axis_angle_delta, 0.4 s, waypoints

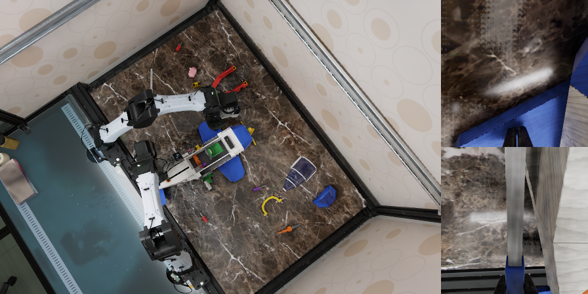R 115 62 86, -1 1 -100, -7 -100 -1, 13. L 414 87 25, -14 -31 -94, -19 -92 33, 2. Camera 262 -157 1346, 9 12 -99, 81 -59 0

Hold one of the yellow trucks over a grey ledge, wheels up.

right position: 0.4 0.1 -0.3; rotation: -0.99 0.15 0.02 0.7; gripper: 0.9
left position: -0.5 -0.9 -2.8; rotation: 0.27 0.52 -0.81 1.3; gripper: 0.1
